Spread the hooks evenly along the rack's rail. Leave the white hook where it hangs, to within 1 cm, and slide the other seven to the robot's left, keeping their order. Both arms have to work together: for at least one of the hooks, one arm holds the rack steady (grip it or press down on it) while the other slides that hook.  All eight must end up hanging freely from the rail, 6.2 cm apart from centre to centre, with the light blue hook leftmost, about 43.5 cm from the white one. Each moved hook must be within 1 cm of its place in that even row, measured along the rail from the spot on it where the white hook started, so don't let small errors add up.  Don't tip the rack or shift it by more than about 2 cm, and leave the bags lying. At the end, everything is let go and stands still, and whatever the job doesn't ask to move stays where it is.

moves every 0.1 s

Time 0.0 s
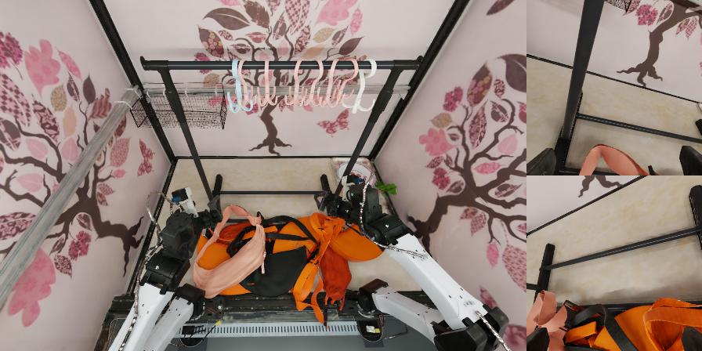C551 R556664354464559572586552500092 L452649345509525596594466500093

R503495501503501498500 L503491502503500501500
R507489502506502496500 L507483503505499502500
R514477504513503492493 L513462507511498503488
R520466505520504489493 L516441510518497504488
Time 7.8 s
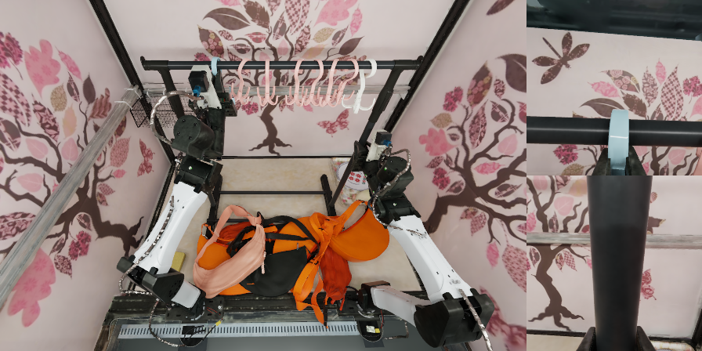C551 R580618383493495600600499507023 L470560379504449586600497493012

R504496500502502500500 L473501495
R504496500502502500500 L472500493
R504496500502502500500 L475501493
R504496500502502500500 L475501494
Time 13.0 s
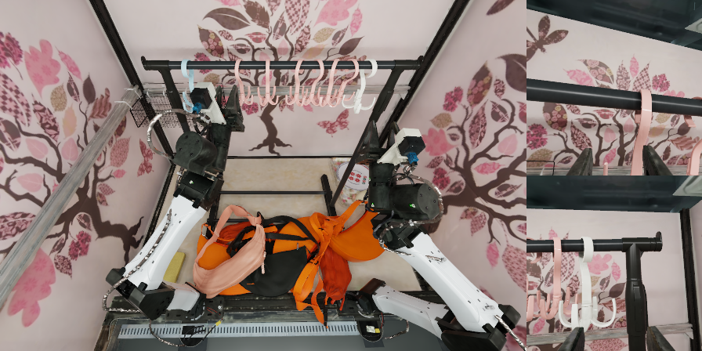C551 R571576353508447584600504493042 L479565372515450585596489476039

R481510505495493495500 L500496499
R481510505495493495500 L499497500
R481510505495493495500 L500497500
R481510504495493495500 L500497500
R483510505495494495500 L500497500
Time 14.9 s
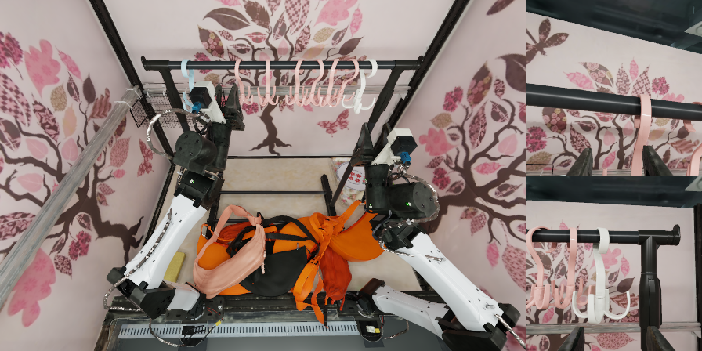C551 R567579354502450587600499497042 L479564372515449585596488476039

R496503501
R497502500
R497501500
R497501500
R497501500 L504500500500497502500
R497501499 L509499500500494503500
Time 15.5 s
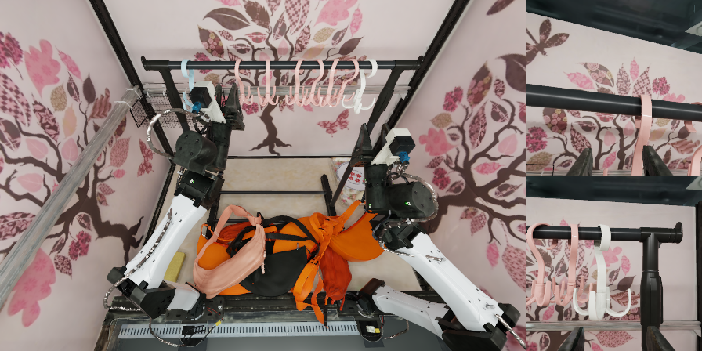C551 R567579355502451587600498497042 L479564372514449585597489477039

R497501499 L514499501500492504500
R498500500 L517500501500490505500
L511501501500491505500
L506501501500491504500
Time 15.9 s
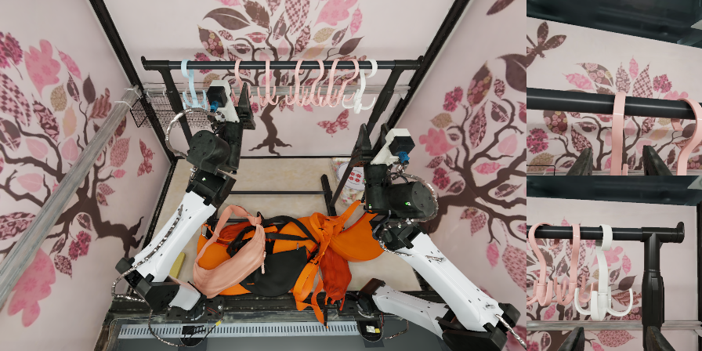C551 R566579355502451587600498497042 L485564372511449586598492483039

L501498505500494503500
L499495509501496502500
L500495516500497502500
L501497522499498502500
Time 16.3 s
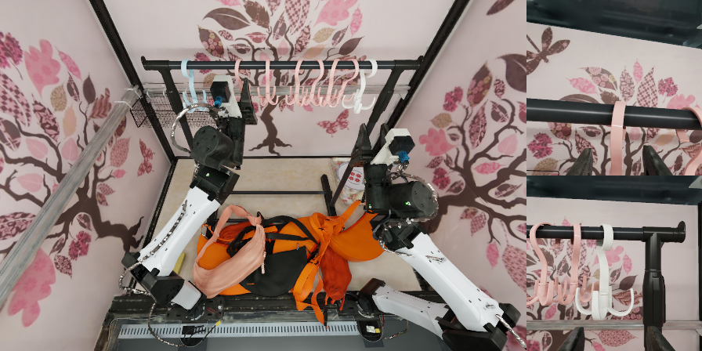C551 R566579355501451587600498498042 L485562375508448585599492486039

L502500521499499503500
L504504517498500503500
L505506510497501503481
L505505506498501503481
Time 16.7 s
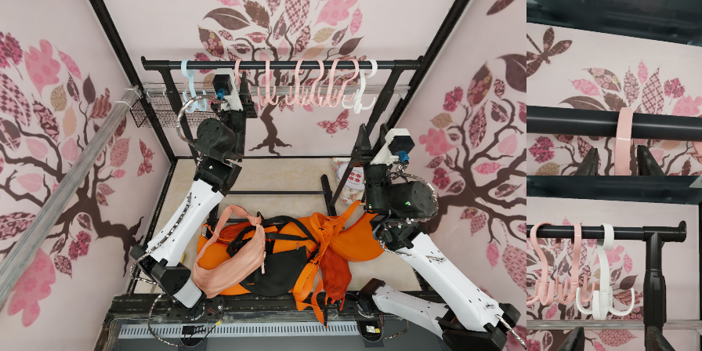C551 R566579355501451587600498498042 L485561379506448585599492488026

L503504504498501503489
L503505503498501503500
L503504503498501502500
L503505503498501502500
L503505503498501502486
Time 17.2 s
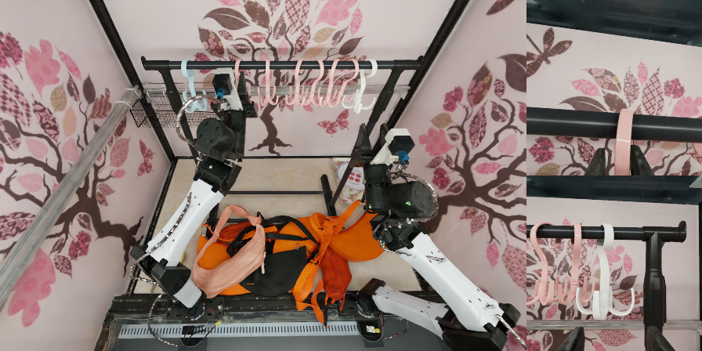C551 R566579355501451587600498498042 L485561379506448585599492488017

L503505504498501503486
L503505504498501503495
L504505504498501503500
L504505504498501502500
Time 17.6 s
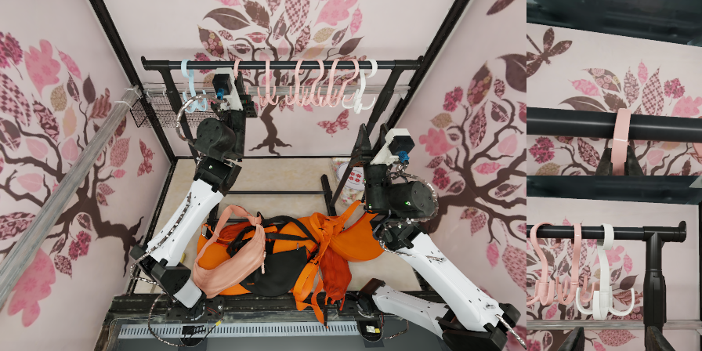C551 R566579355501451587600498498042 L485561379506448585599493488010

L504505504498501502500
L501504503498501502500
L498504502498501503500
L490502500498501503500
L483501499498501502500
L474502497497502502500
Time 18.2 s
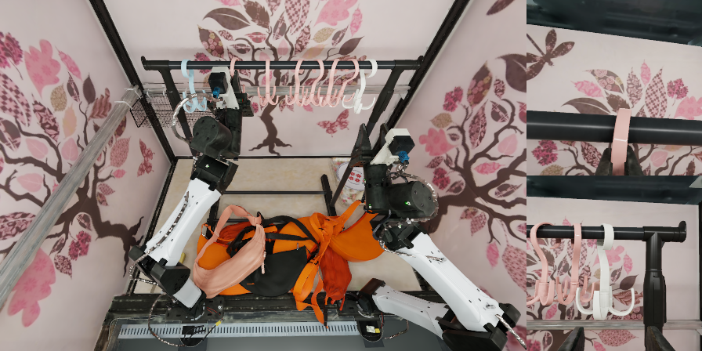C551 R566579355501451587600498498042 L481560380506447585599493489010

L469503496497502502500
L472504495497503502500
L479504495498503501500
L489505496498504501500
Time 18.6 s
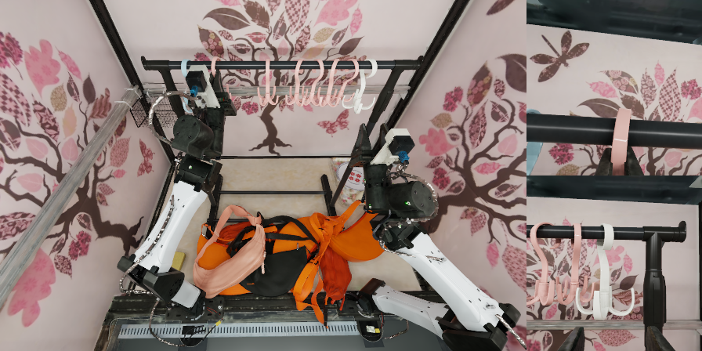C551 R566579355501451587600498498042 L471560380504448585599493491010

L494505497498504501500
L498505497498504502500
L500505497498503502500
L501504496498503502500
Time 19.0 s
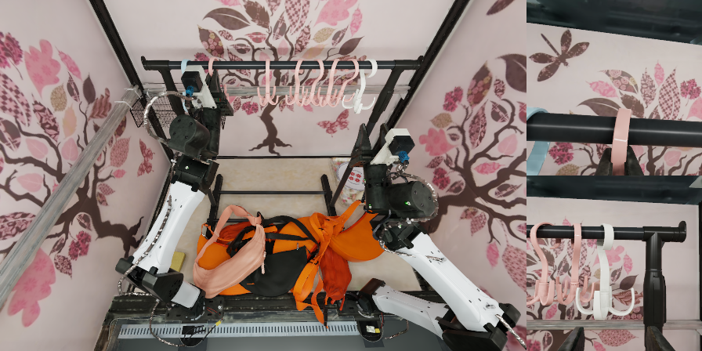C551 R566579355501451587600498498042 L470560380506448585599493489010

L500504496498502501500
L500504496
L499503496
L499503495498501501531
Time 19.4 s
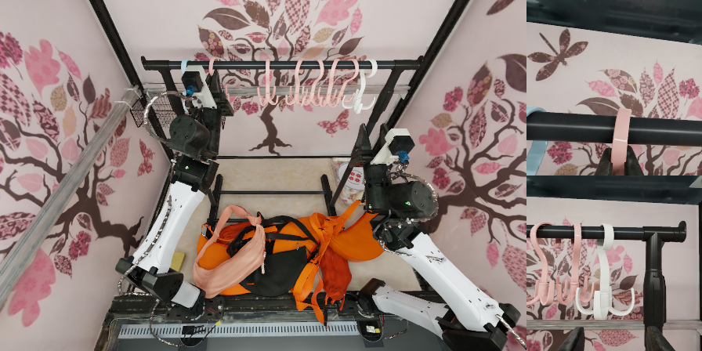C551 R566579355501451587600498498042 L470560380507448585599493488010

L499503495498501501531
L499503495499501501518
L499503495
L499503495
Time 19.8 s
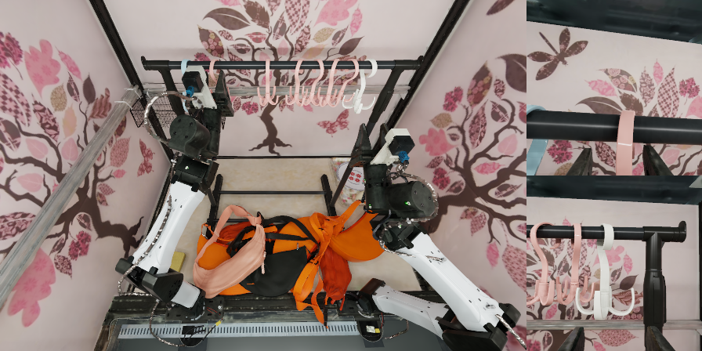C551 R566579355501451587600498498042 L470561381507449585599493488040

L499502495
L498502485
L498502476
L506503466
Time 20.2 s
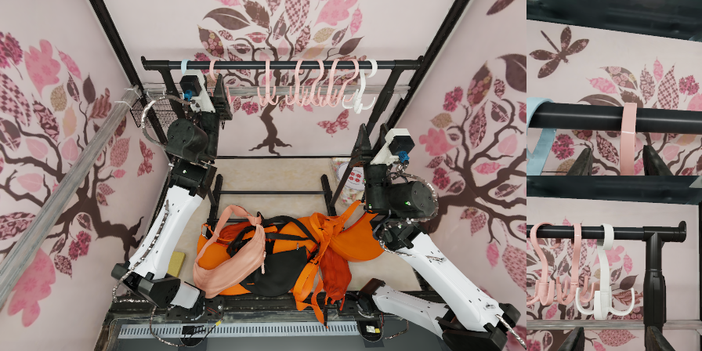C551 R566579355501451587600498498042 L469562377507449586599493488040

L515502460500500501500
L517502467
L522504482500495502500
L528507496499493503500
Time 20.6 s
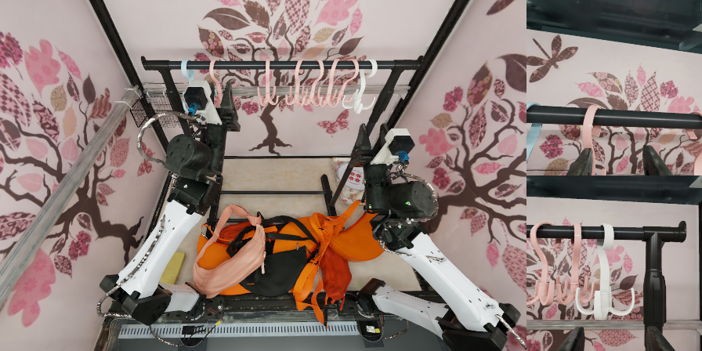C551 R566579355501451587600498498042 L476561366511448584598494484040

L537511503498492503500
L543513508498492504500
L540510507498492503500
L531504502500492502500
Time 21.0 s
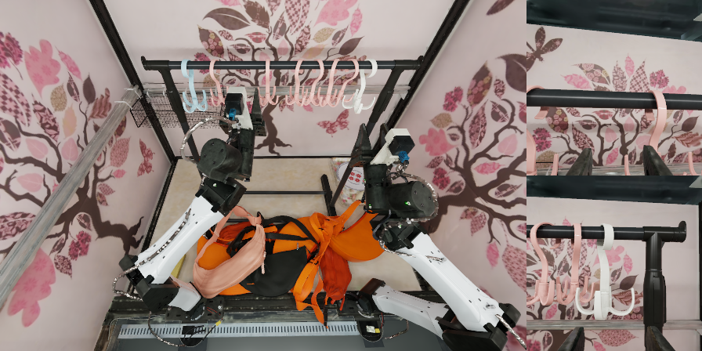C551 R566579355501451587600498498042 L493566367510450586599497487040

L519498498501493501500
L513496499502493501500
L512495502501494501500
L514498505500495501500
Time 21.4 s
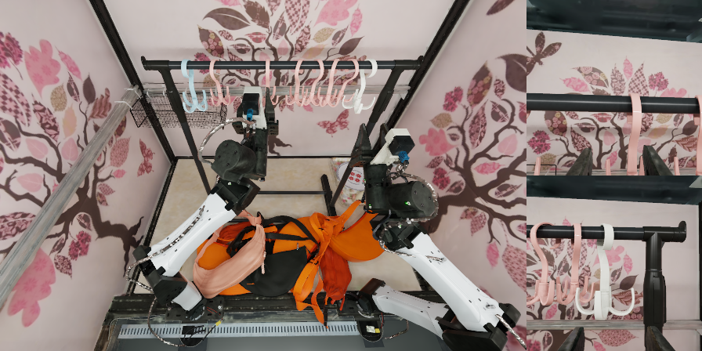C551 R566579355501451587600498498042 L498564367506448585600497492040

L515502507499496502500
L515504506499497502500
L513503505499497502500
L509501506499497502500
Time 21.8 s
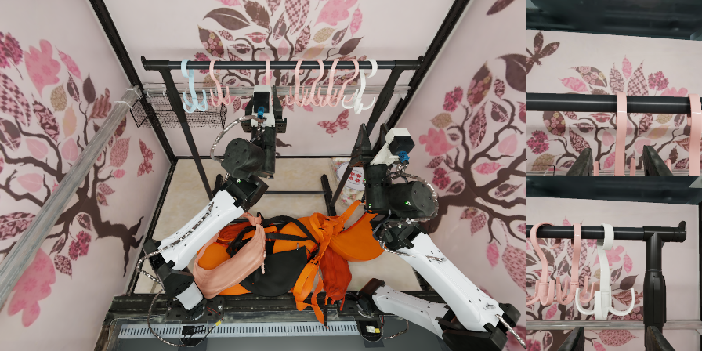C551 R566579355501451587600498498042 L502564369504449586600497494040

L506500507499498502500
L504500509499498502500
L505502508499498503500
L505505508498498503500
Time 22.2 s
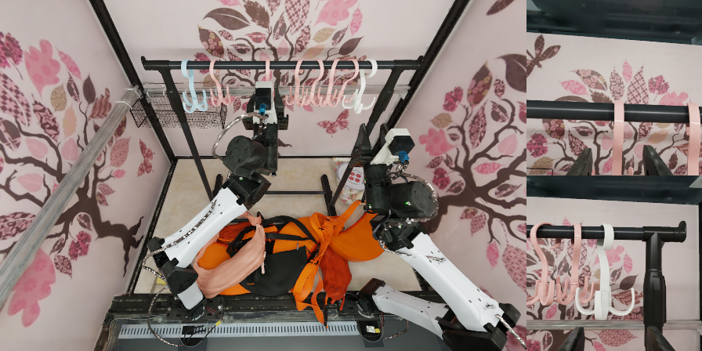C551 R566579355501451587600498498042 L502563369503447585600496494040

L505507508498498504500
L504506507498498504500
L503506507498499504500
L503506506498499503500
L504506506498499503500
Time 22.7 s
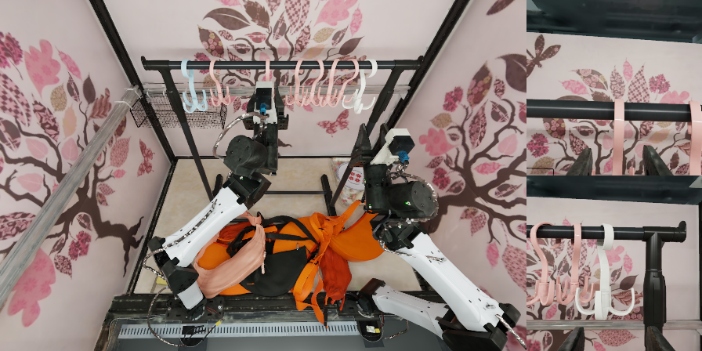C551 R566579355501451587600498498042 L502563370503448585600497495040

L505506506498499503500
L505506506498499503500
L505506506498499503500
L505506506498499503500
L505506506498499503500
L504505505498499503500
L503504504498499503500
L501502502
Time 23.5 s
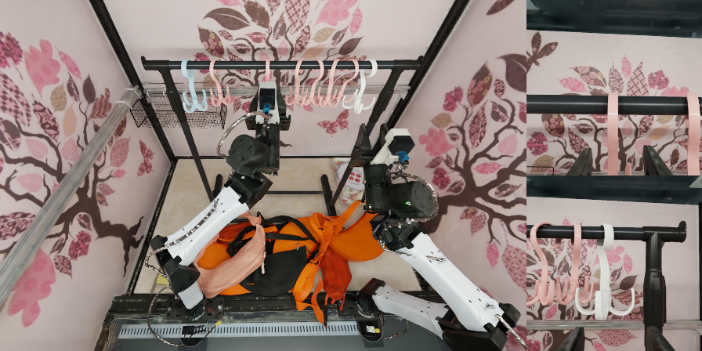C551 R566579355501451587600498498042 L503564371504449586600499495040

hold
hold
hold
hold
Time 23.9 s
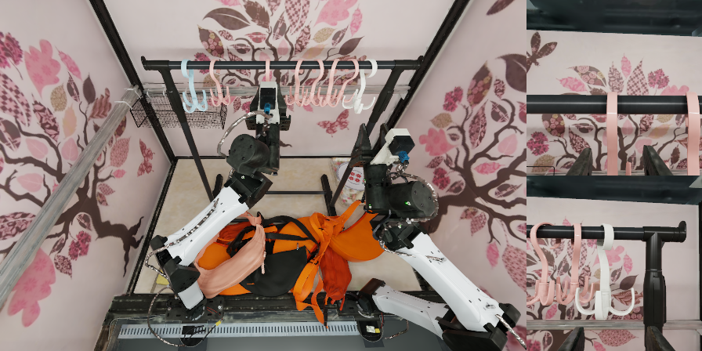C551 R566579355501451587600498498042 L504564371504449586600499495040

hold
L497498507
L495496514500501499500
L497495521
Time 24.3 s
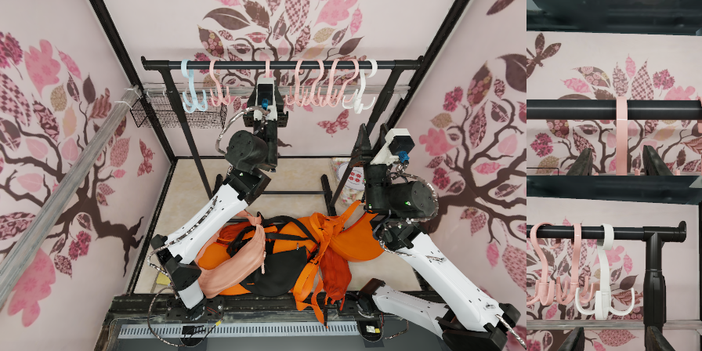C551 R566579355501451587600498498042 L502563373502449586600499497040

L503497524
L509499519500504500500
L511502514500504501500
L509503507500504501480
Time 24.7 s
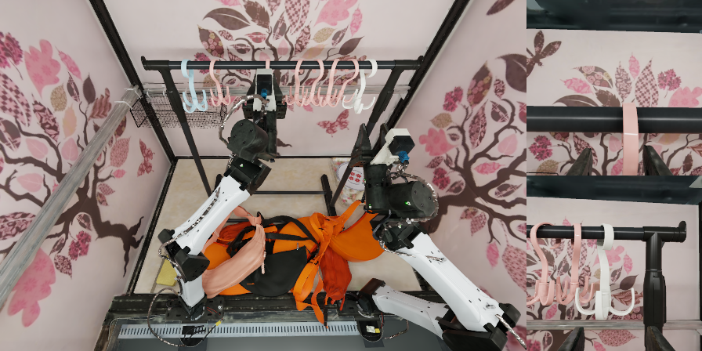C551 R566579355501451587600498498042 L501562380501450586600499499035

L506500502500504500480
L504499500501504499490
L504498499501504499500
L504499500501503499500
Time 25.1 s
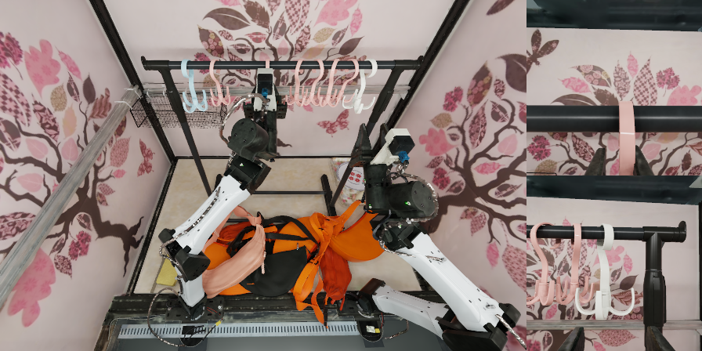C551 R566579355501451587600498498042 L501562380502450587600500498020

L504499500501503499500
L504499500501503499487
L504500500501503500487
L505501500501503500494
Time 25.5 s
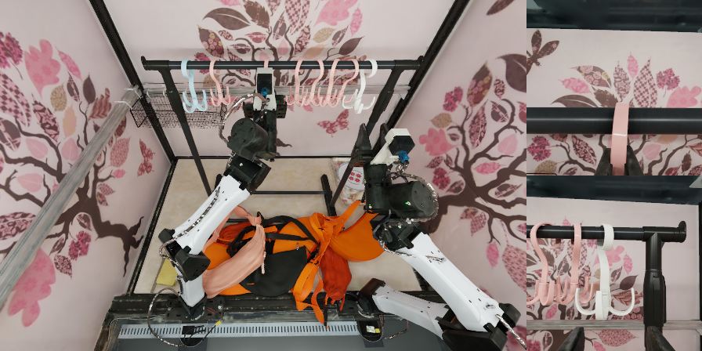C551 R566579355501451587600498498042 L501562380502450586600500498010

L505501500501503500500
L505501500501503500500
L505501500501503500500
L502500500501503500500
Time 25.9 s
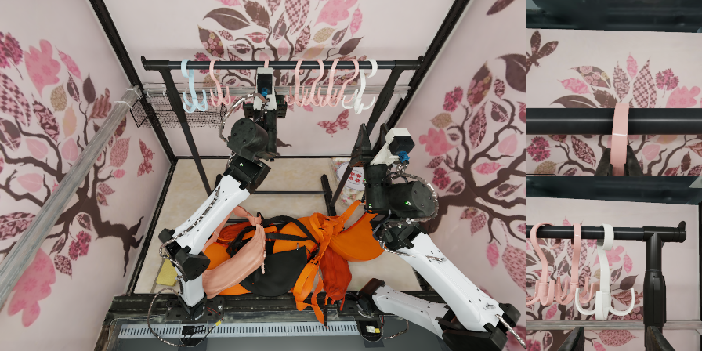C551 R566579355501451587600498498042 L502562380502449586600500497010

L498500499
L488499498
L479497495
L467497495
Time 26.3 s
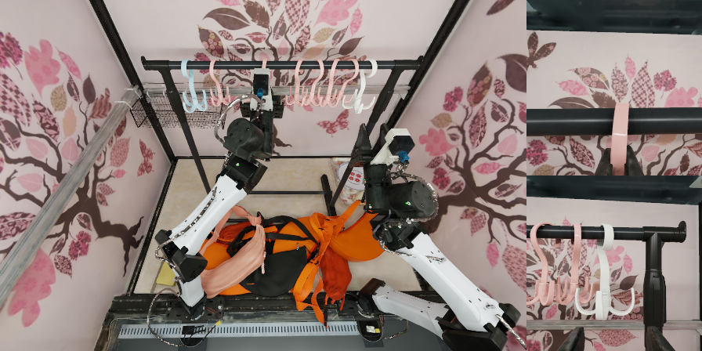C551 R566579355501451587600498498042 L499562380504448586600501495010

L460497495
L463497494
L470498493
L481498493500503498500
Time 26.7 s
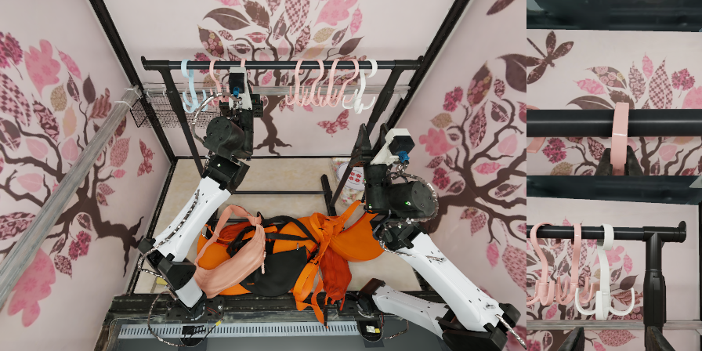C551 R566579355501451587600498498042 L487562381502449586600500498010

L488498494500503498500
L494497494500503499500
L496498493
L496498493
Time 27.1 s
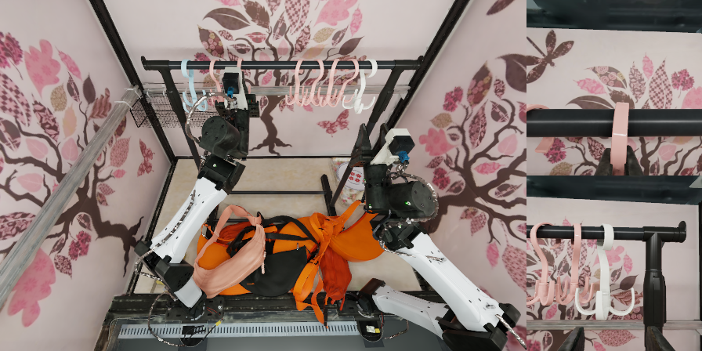C551 R566579355501451587600498498042 L486562381504449586600500496010

L496498493
L496497494
L496497494
L496497494500500499531
